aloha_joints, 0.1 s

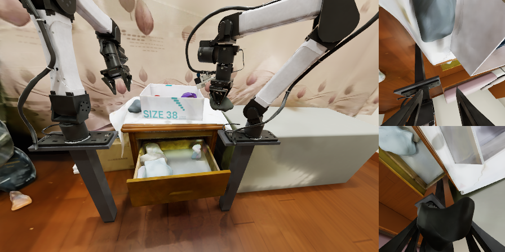R joints 52 66 51 -79 2 -3, 96 -194 376, -1 -5 -100, 82 -57 2, 68. L joints -10 99 75 -88 19 3, 211 220 379, -39 -26 -88, -9 -94 32, 59. Camera -410 9 548, 86 -14 -49, -13 -99 7
[-0.169, 1.730, 1.316, -1.539, 0.335, 0.054, 0.65, 0.905, 1.143, 0.898, -1.375, 0.028, -0.060, 0.74]

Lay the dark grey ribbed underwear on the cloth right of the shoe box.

[-0.169, 1.730, 1.316, -1.539, 0.335, 0.054, 0.65, 0.616, 1.211, 1.003, -1.448, -0.078, 0.005, 0.69]
